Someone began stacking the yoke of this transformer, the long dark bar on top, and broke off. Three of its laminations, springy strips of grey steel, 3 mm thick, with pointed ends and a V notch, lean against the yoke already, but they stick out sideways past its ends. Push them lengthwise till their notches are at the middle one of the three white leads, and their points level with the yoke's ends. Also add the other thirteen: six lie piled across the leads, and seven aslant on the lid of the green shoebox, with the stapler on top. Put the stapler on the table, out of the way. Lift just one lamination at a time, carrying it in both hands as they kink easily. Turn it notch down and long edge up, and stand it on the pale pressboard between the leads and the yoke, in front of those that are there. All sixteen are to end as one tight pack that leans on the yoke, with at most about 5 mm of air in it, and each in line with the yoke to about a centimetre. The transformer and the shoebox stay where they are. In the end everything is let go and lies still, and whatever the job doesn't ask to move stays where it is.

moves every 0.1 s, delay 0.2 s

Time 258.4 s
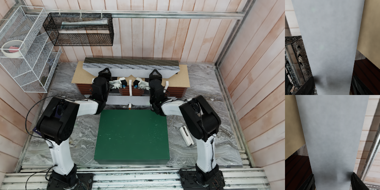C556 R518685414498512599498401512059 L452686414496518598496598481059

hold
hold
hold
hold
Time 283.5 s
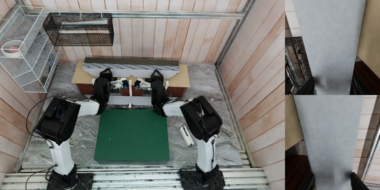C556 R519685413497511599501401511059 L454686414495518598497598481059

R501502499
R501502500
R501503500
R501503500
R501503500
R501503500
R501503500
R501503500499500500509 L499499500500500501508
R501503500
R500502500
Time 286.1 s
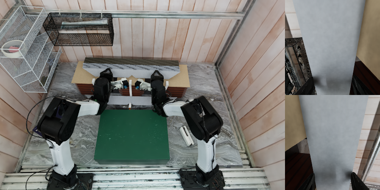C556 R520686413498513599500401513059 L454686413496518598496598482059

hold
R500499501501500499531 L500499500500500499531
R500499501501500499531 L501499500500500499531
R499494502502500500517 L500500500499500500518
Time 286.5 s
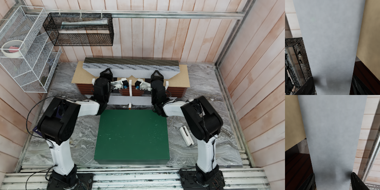C556 R520687412498514599499401514073 L454685413496518598496598482072

R497488504504499501500 L500502500
R497487504505499502500
R497487504505499502500
R497488502504499502500 L500502498
R497490499503499501500 L500501495
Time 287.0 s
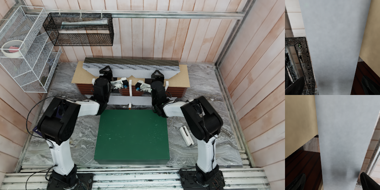C556 R521688412498515599498401515090 L454685414496517598497598482089

R497492493 L499501490
R497493487 L499500485
R499492484500500501500 L499495483499500500500
R498489482498500501500 L500489484498500500500
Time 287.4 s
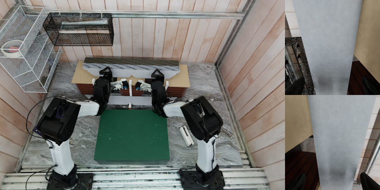C556 R521688412498514599498401514090 L453688412496520598496598480089

R497481478492500502500 L501487481492500500500
R497480473486500503500 L499489476484500500500
R498486470477500503492 L498496472475500501493
R497494470471501502492 L497503471469500502493
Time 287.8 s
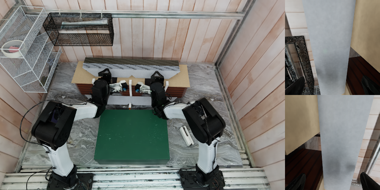C556 R520685406498522597498403522088 L453683405496527596497596473088

R496501470466501501491 L497508472465500502490
R497508466462500500495 L497513469462500502494
R498516462459499500493 L497520465459501502492
R501519459458498500495 L496523463458501502495
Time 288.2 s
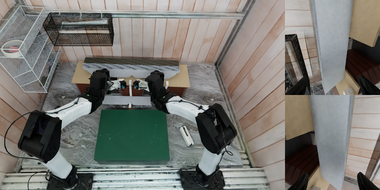C556 R518681402498543590501410543078 L452680401494548587498588452078

R502527460458499500500 L495530464458501502500
R503539463456499499500 L496539467457501503500
R504551464455499497500 L495552469456501503500
R506553465455499497500 L493555469455501503500
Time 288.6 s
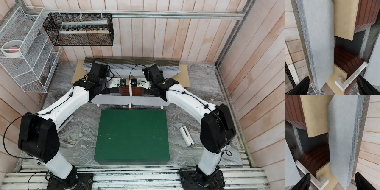C556 R515682397495569572503428569074 L453680395495573568497568427074

R506547464456499498500 L494551468456501502500
R504540465457500500500 L495545469458501501500
R504537466458500501500 L497542470459501501500
R505537466458500500500 L497542471459501501500
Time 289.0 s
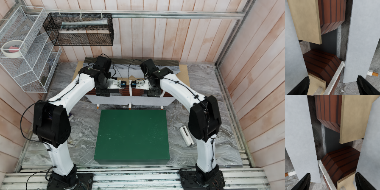C556 R515697393496592540501460592074 L452696392493594533496533406074

R506532466463500500500 L497536473465501501500
R505526467469499499500 L496529473470501500500
R505514467477499499500 L496518473478502500500
R504504471484498500500 L497508477484502499500
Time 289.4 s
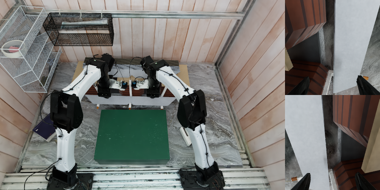C556 R515708392496599515503485599074 L452706390492599508498508400074

R504499475488498500500 L498505480489502499500
R503498479490499500500 L499505484491502499500
R504498481491499500500 L499505486492502500500
R503498483492499500500 L499505486492502500500
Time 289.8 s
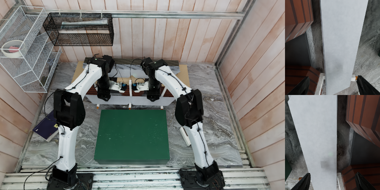C556 R515709389495599510502490600074 L452706388492600504498503400074

R503498485493499499500 L499505488493502500500
R503498489495500499500 L499504492495502500500
R502498493497500499500 L499503496497501500500
R501500496
